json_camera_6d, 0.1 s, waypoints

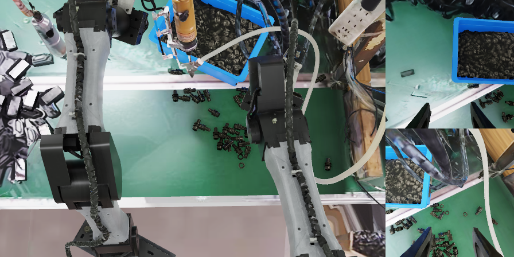R 161 -72 965, 20 -31 93, 91 42 -6, 51. L -122 -219 992, 26 -21 94, 92 36 -17, 51. Camera 1070, 0 -28 -96
{"right": {"position": [0.161, -0.072, 0.965], "rotation": [0.370, -0.853, -0.369, 0.907, 0.418, -0.056], "gripper": 0.051}, "left": {"position": [-0.122, -0.219, 0.992], "rotation": [0.300, -0.912, -0.281, 0.918, 0.355, -0.174], "gripper": 0.051}}

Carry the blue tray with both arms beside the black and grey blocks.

{"right": {"position": [0.120, -0.140, 1.013], "rotation": [0.399, -0.801, -0.446, 0.888, 0.459, -0.029], "gripper": 0.050}, "left": {"position": [-0.094, -0.254, 1.035], "rotation": [0.308, -0.892, -0.331, 0.892, 0.392, -0.224], "gripper": 0.050}}
